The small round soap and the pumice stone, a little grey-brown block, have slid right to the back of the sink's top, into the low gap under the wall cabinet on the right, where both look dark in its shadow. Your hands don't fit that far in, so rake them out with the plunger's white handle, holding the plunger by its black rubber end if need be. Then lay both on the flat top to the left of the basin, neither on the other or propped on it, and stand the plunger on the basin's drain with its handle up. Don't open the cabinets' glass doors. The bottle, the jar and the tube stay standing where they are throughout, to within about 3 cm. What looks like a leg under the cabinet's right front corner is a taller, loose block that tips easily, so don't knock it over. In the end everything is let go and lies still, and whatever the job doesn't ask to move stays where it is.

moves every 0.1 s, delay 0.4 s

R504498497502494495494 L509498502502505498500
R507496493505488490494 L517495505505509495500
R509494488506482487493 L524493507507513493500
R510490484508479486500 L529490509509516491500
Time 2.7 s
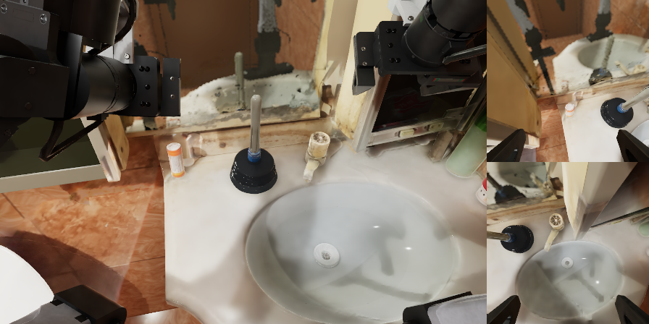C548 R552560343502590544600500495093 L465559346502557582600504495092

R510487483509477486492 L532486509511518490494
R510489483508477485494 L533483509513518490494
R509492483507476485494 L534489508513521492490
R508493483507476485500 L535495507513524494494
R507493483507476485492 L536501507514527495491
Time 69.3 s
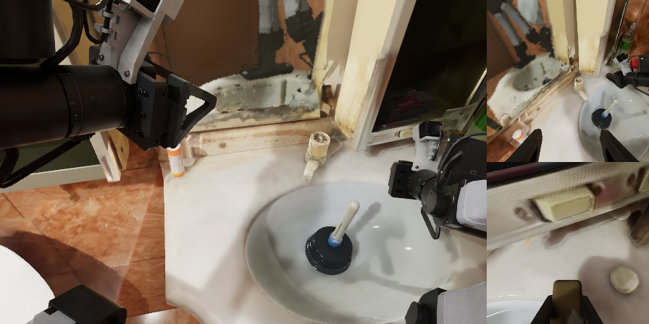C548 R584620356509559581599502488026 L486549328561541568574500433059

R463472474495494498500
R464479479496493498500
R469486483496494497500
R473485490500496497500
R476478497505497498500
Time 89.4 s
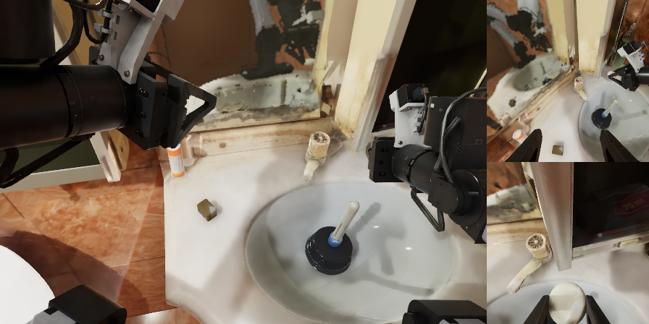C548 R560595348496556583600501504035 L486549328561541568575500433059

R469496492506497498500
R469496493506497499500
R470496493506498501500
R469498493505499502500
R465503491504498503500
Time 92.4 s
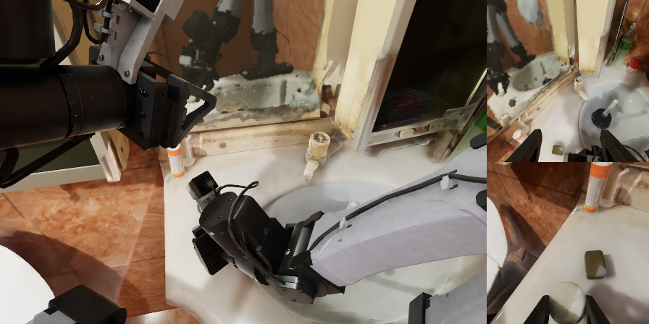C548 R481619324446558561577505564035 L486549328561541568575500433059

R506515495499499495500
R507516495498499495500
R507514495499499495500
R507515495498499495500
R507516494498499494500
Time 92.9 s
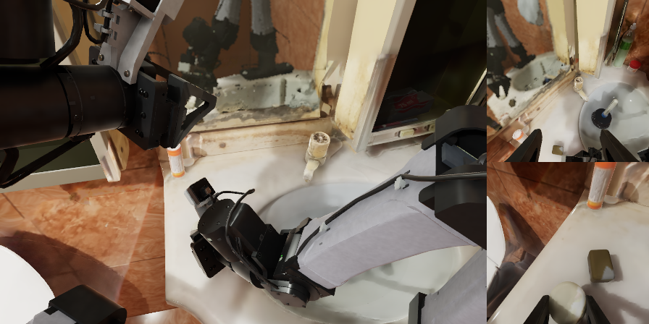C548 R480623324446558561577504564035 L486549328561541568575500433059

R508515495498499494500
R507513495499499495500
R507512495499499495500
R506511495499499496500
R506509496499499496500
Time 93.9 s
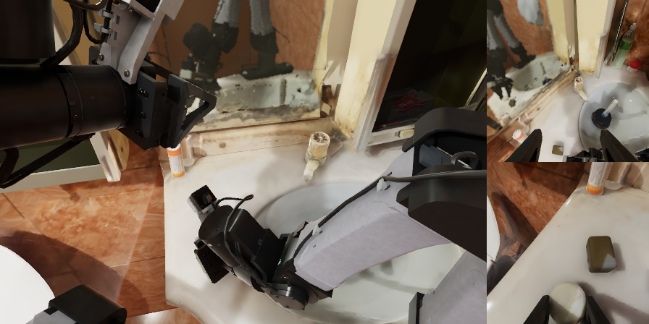C548 R482628324448561560577501564035 L486549328561541568575500433059

R501502498
R501502498
hold
hold
hold
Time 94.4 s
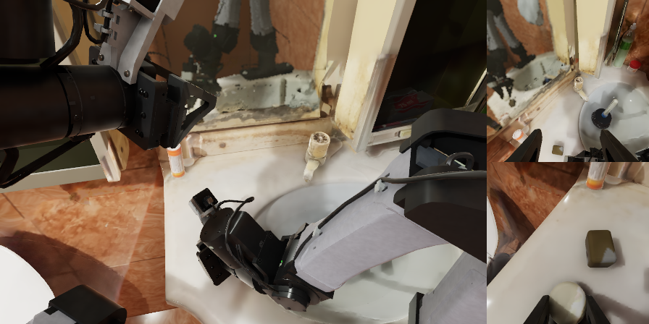C548 R482629323449562560576500565035 L486549328561541568575500433059

hold
hold
R500499502
R500499502
R500499502
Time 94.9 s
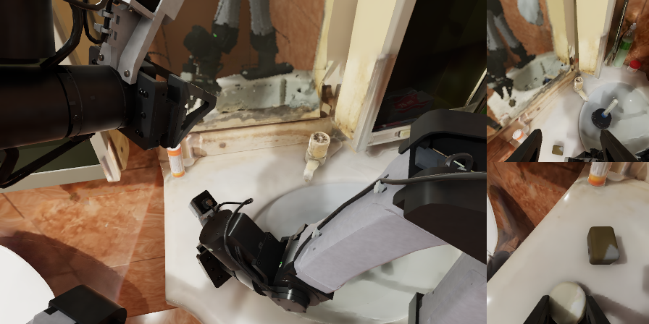C548 R483630322450563559576500565035 L486549328561541568575500433059

R500499502500500500524
R499499501500500500524
R499499501500500500515
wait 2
R499499501
R513500496499501493500
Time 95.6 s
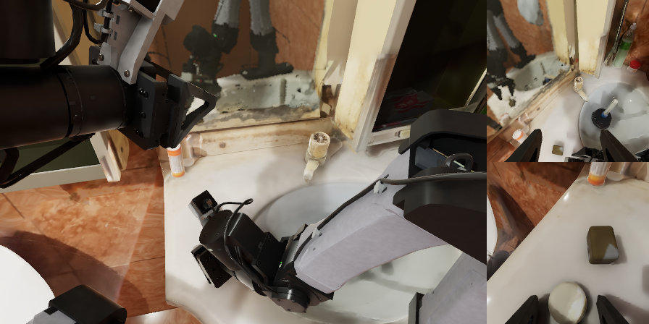C548 R483630322450563559576500565057 L486549328561541568575500433059

R527501491497502486500
R529490489497502487500
R527480487498502490500
R522470488500502494500
R520465489501503497500
R522460490502504498500
R525457490502505498500
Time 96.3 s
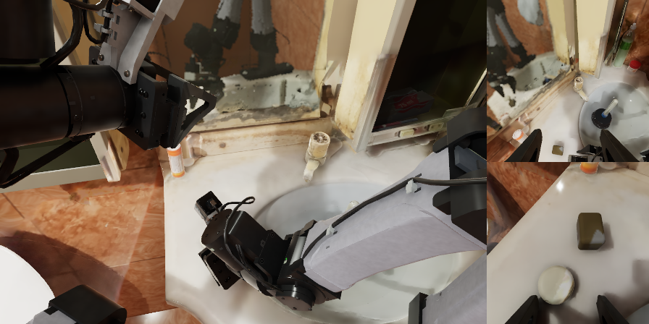C548 R488629321457569558577494564057 L486549328561541568575500433059

R518457490502504501500
R510459490501503505500
R504462490500501508500
R501462490499501510500
R500471493500501508500
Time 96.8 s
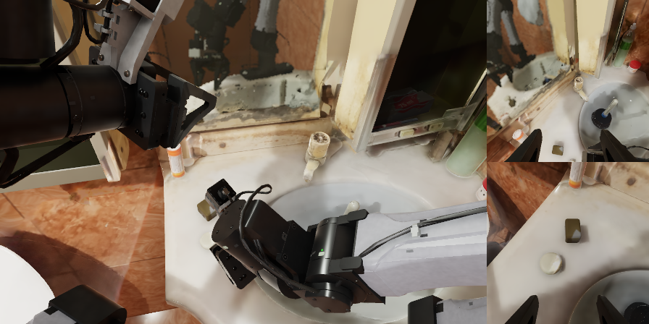C548 R495614317459568561578491562057 L486549328561541568575500433059

R499481495500501506500
R500491497500501503500
R501493499
R500492499
R499491499500500503500
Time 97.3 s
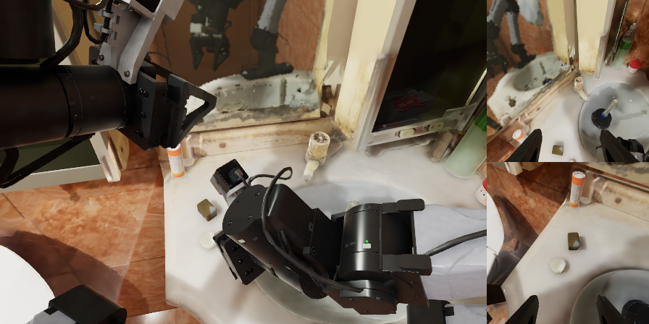C548 R495602314454564562579498561057 L486549328561541568575500433059

R499491500500500503500
R499492500
R498495500
hold
hold
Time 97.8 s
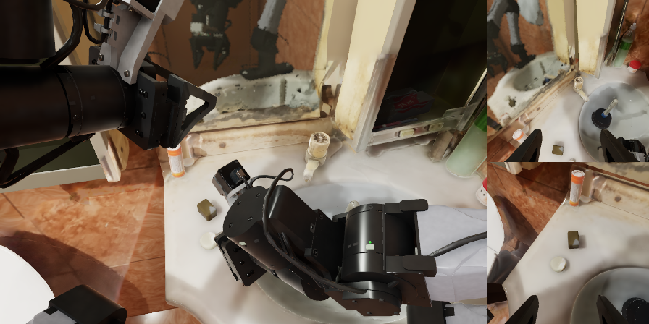C548 R496601313454564562580498561057 L486549328561541568575500433059

hold
hold
hold
hold
hold
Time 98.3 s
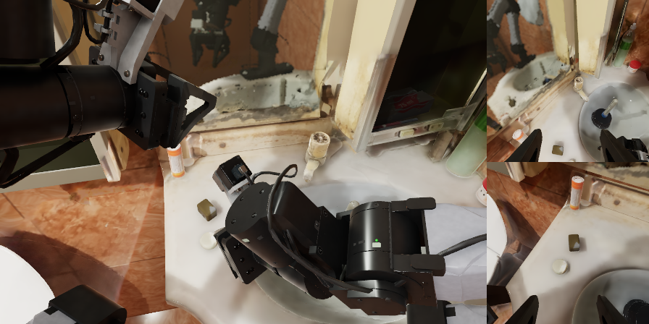C548 R496600313453563562580500560057 L486549328561541568575500433059

hold
hold
hold
hold
hold
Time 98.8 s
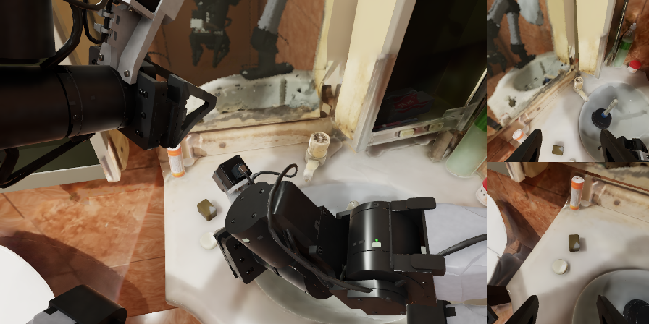C548 R496600313453563562580500560057 L486549328561541568575500433059

hold
hold
hold
hold
hold
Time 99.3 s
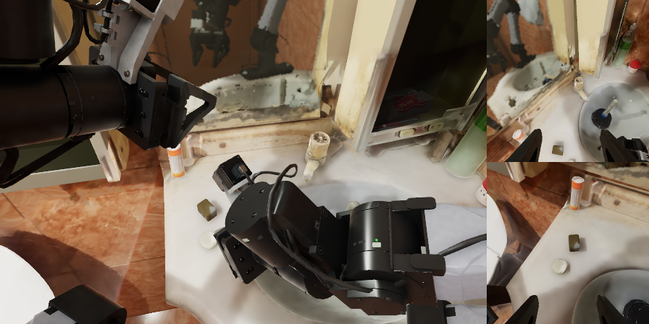C548 R496600313453563562580500560057 L486549328561541568575500433059

done
